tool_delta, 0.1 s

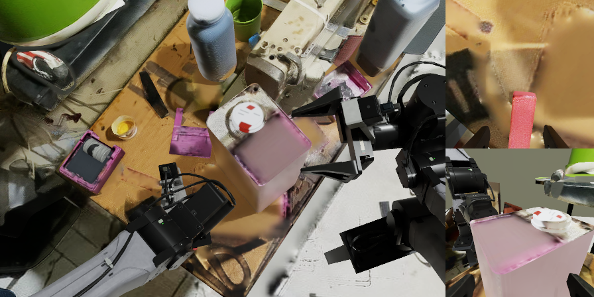R 86 636 211, -99 0 -10, -10 -1 99, 89. L -125 807 106, -7 97 25, 98 2 19, 52. Camera 853, -6 95 30, 100 6 0

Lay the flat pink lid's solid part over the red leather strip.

R500500500500500500501 L532493468499493474507
